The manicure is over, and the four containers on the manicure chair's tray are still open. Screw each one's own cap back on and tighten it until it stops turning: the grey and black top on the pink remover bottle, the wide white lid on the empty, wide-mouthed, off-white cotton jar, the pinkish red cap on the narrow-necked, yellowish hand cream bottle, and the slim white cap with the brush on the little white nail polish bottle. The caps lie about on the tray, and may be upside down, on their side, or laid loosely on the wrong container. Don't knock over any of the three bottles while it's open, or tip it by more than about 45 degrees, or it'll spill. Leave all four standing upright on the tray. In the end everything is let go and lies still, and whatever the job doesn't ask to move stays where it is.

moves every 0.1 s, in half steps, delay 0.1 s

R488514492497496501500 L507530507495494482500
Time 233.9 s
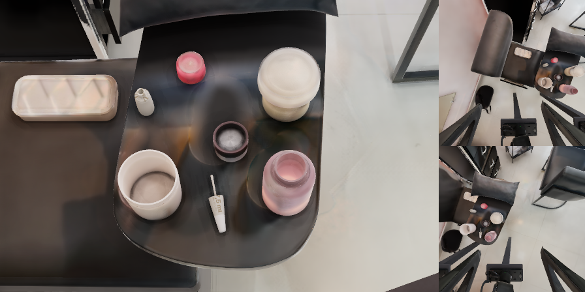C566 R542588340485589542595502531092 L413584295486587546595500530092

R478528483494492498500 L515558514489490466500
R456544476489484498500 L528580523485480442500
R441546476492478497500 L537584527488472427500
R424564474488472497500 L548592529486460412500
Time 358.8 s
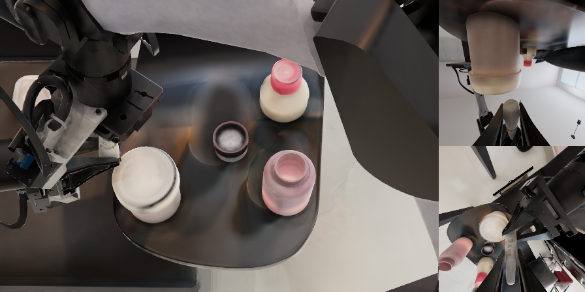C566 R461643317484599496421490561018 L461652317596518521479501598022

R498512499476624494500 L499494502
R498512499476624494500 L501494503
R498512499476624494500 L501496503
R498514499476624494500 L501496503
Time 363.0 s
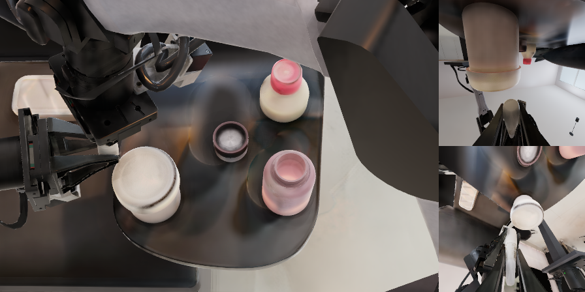C566 R461642317483598495555505417018 L461651317596516522478501597022

R501484503 L500506500
R501484503 L498506499
R499486502 L499508497
R498490499 L499510497
R498492499 L499512494495502504490
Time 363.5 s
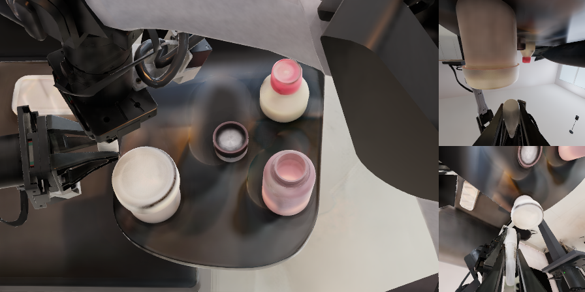C566 R461641317484599495555505417018 L461649317596515523477500597022

R498494499 L499514494495502504490
R498494496 L498514492495502504490
R498496496 L499514490495504504490
R498496496 L499514490495504504490
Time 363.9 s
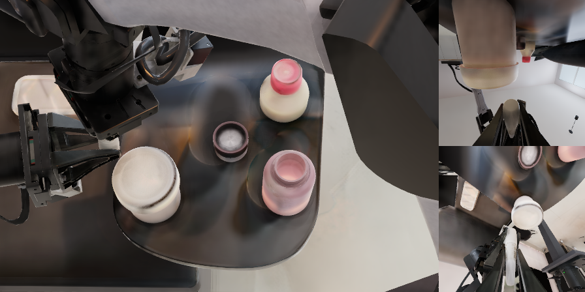C566 R461641318484599495555505417018 L461649318596515523477500597022

R497496498 L500514493498504503490
R497496498 L500514493
R497496498 L500514493
R497496498 L500514493
R498496499 L499514494
R498496499 L499514494
L499514494
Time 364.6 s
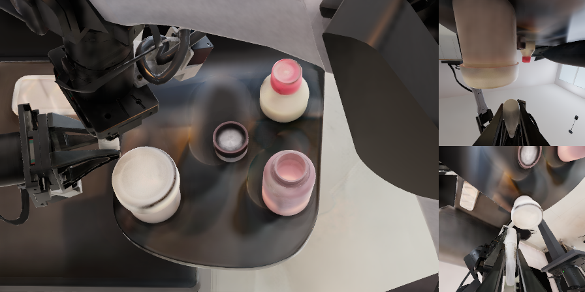C566 R461641318484598495555505417018 L461649318596515523477501597022

L500514493
L500514493
L500514493
L500514493
L500514493
L500514493498502503539
L500514493498502503539
L500512493496502502528
R508508505506500494500 L501502498495498497500
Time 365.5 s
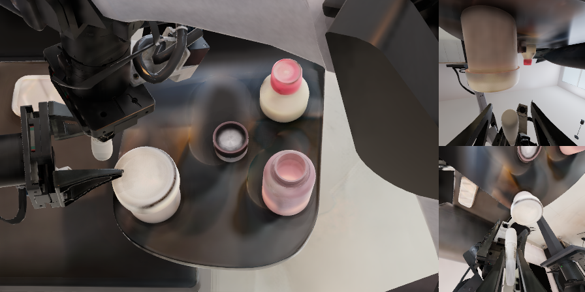C566 R460639316481598492556504417018 L461651317596519520480499598059

R509510508508502495500 L500498500496498495500
R509508508506502494500 L500496500499496494500
R511510505504502493500 L478492500501488496500
R509510504504500493500 L455488499502480497500
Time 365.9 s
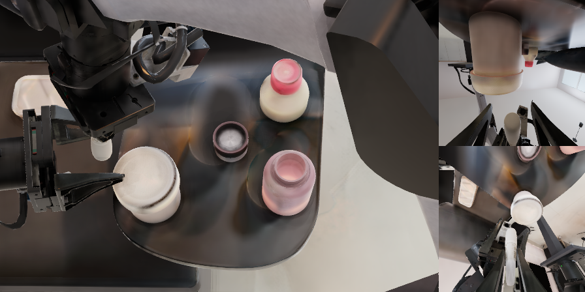C566 R460639317481598492556504417018 L461652316596519520480502598059

R509508501 L426486500502470497500
R507508500 L409484505504466498500
R499494509503494499500 L418482509506470499500
R492480519503488499500 L431484510507476500500
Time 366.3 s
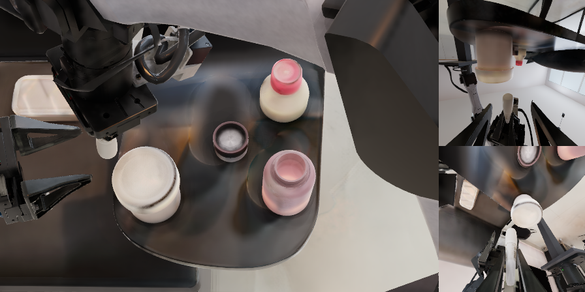C566 R461640317483598494556505417018 L449653316592518534465504594059

R495506544508468495500 L463484509507488500500
R495538571512450493500 L483484508506494502500
R507592593514426483500 L492486509508498503500
R513618609514412478500 L493486510508498503500
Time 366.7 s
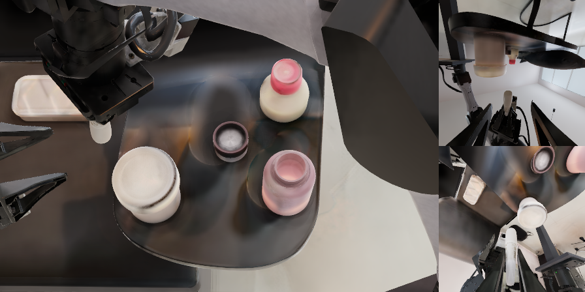C566 R460641324486599496572507431018 L444652316590518540458505591059

R513620616513400480500 L495486508508498503500
R510612616512394482500 L495486508508498503500
R511602593508410484500 L495486508508498503500
R514598566504426486500 L496486507506498502500
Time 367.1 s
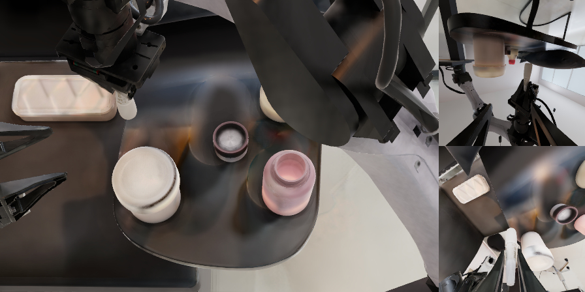C566 R462658340497600498596502470018 L443652316590518541458504591059

R514588533499452490500 L496486507506498502500
R511578519497472493500 L497490505
R507552514498488496500 L498494503
R510538511498496496500
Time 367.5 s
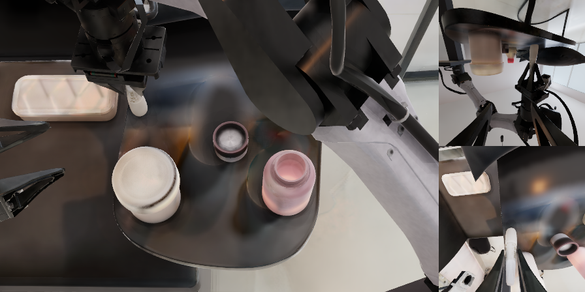C566 R462665343500600499599500489018 L443651317589517542457501591059

R510534511
R511534509
R512534508
R512534508
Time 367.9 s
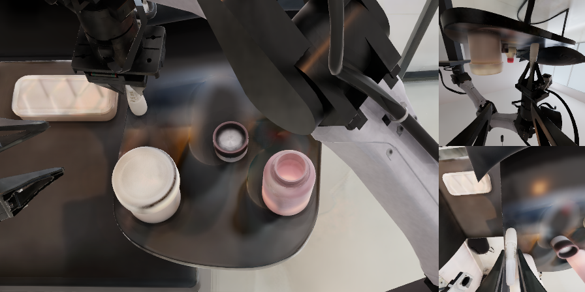C566 R462665343500600500600500491018 L443651317589517542457501590059

R512534508
R513532506
R507522504
R503512502
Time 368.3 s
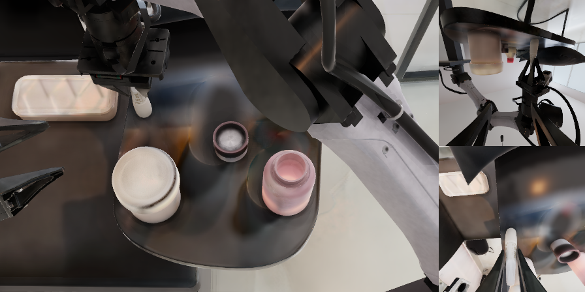C566 R463668344501600499600499491018 L443650317589517542457501590059

R502512501
R502510501
R502510501
R502510501
R503510499
R503510499
R503510499
R503510499
R503510499
R504510498498500499540
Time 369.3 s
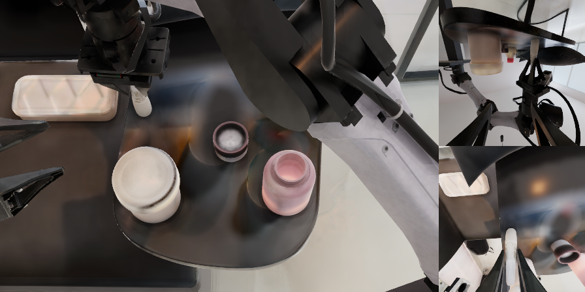C566 R463668345501600499600499491018 L443650317589517542457501590059

R504510498498500499540
R505508496497500498529
R498490496500500500509
R493476500
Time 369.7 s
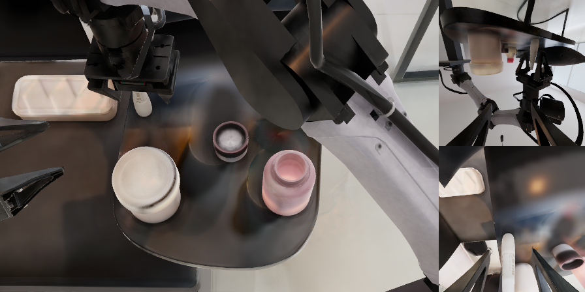C566 R464673344503600497599497490063 L443650317589517542457501590059

R490476501504498505500
R490476501504498505500
R493478500
R488450507506500506500
R482422512508500510500
R486404510508500510500
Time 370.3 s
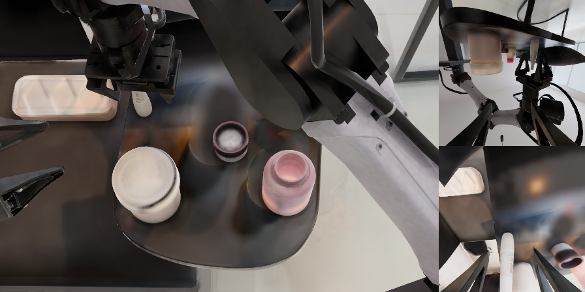C566 R465671344503600496599496490065 L443650317589517542457501590059

R491398506507498507500
R537410476501476503500
R574428455499452502500
R603468441499426502500
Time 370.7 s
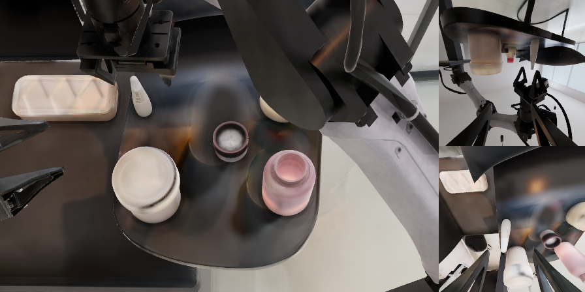C566 R470657340504600496600496499065 L443650317589517542457501590059

R609502447499408504500
R600528456501408503500
R587538461502410501500
R561546473502432501500
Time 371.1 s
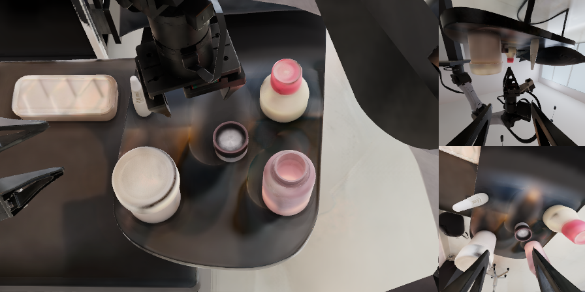C566 R485658333502600498594499535065 L443650317589517542457501590059

R543550478500450500500
R524536489498470499500
R516518494498482499500
R505504503502492501500
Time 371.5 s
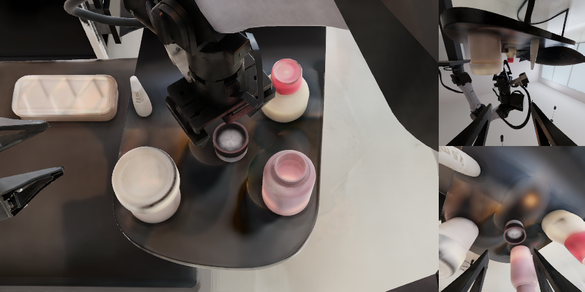C566 R492665329502600498582499557065 L443650317589517542457501590059

R503504502
R503502502
hold
hold
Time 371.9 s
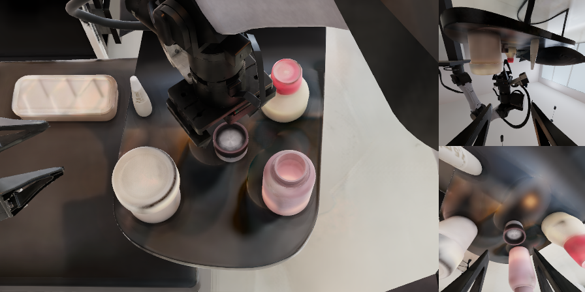C566 R492665329502600498581500559065 L443650317589517542457501590059

hold
hold
hold
hold
hold
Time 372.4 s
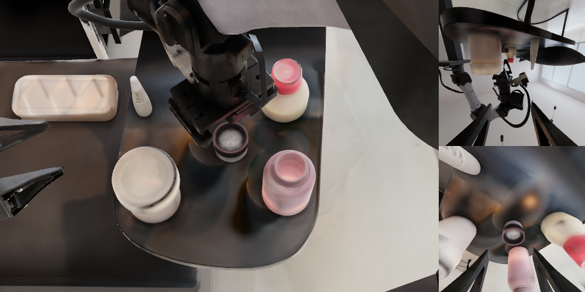C566 R492665329502600498581500559065 L443650317589517542457501590059

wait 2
R510528495495500497500
R523556491492500495500
R523574491493500493500
R517586489493498493500
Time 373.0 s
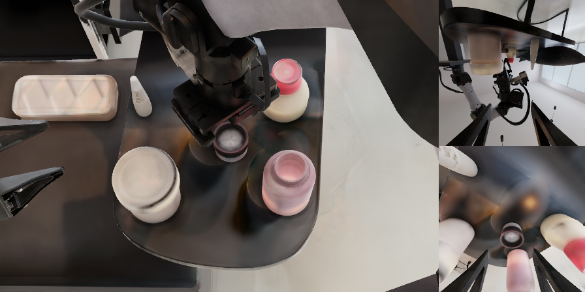C566 R493668330500600500581500558065 L443650317589517542457501590059

R510578488493498493500
R510564488493498493500
R504540493493500496500
R499522497495500497500
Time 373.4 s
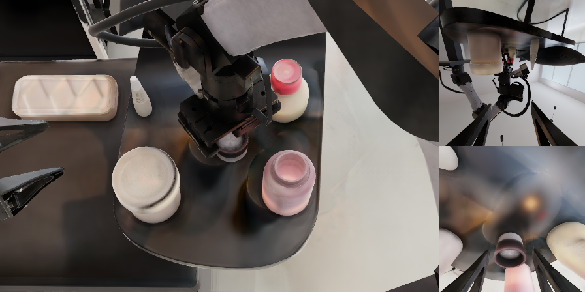C566 R493676330500600500581500559065 L443650317589517542457501590059

R501518498
R501518498
R499518497
R499518497
R499518497
R499516497
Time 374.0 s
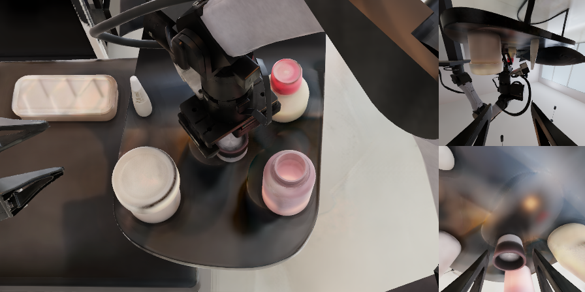C566 R494677331501600499581500559065 L443650317589517542457501590059

R499508497
hold
hold
hold
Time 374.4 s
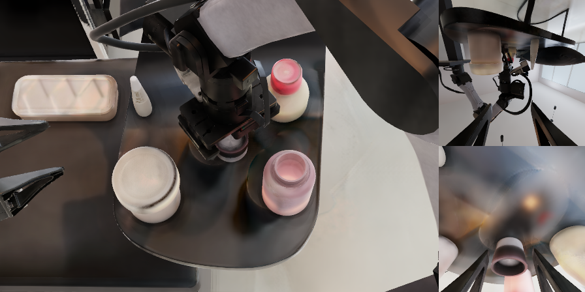C566 R493678331501600499581500559065 L443650317589517542457501590059

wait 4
R500500500500498500495 L500500500500500500507
R500500500500498500495 L500500500500500500506
R500500500500500500494
R500500500500500500494
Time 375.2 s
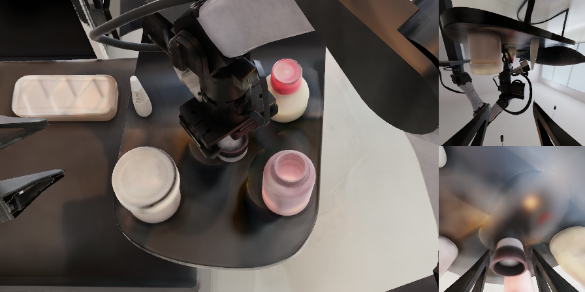C566 R493678331502600499581500559060 L443650317589517542457501590065

R500500500500500500494
R500500500500500500494
R500500500500500500494
R500500500500500500494
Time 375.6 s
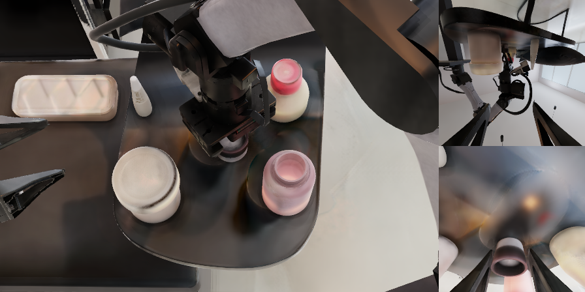C566 R493678331502600499581500559051 L443650317589517542457501590065

R500500500500500500494
R500500500500500500494
R500502500500500500494
R500500500500500500494
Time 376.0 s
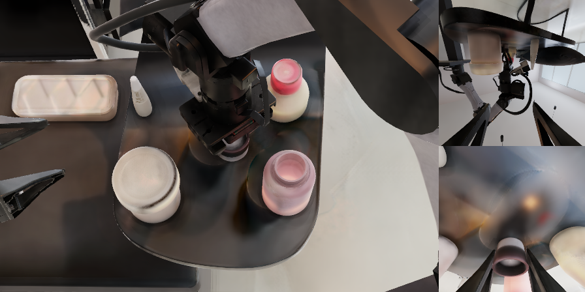C566 R493678331502600499581500559044 L443650317589517542457501590065

R501500498500500500495
R500500500500500500495
R501478498502500501507 L510488492510502507500
R502456497 L520476487520502513500
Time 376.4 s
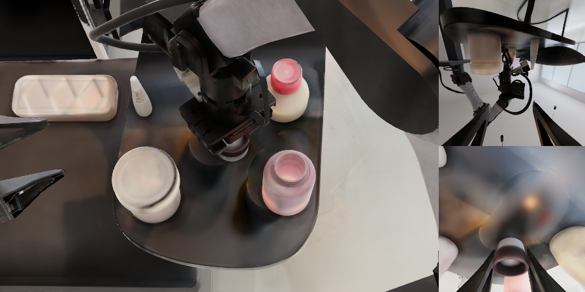C566 R494678331502600498581500559043 L443650318589517542457500590065

R501428491504502519500 L536466481534506522500
R491400492508504539500 L546462480540506526500
R485386479513504575500 L562458478550510530500
R479392467516502601500 L572454473554512530500
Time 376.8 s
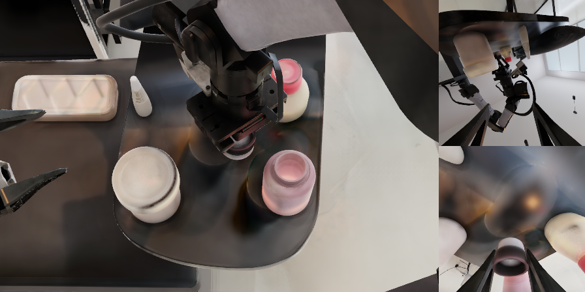C566 R494667330487599503581509557043 L446644317585521547464459584065

R474394452518488615500 L575452473561512528500
R463392447522474620500 L575454473560512525500
R458388439532454616500 L575458470556514517500
R465388429539442609500 L572464470551516514500
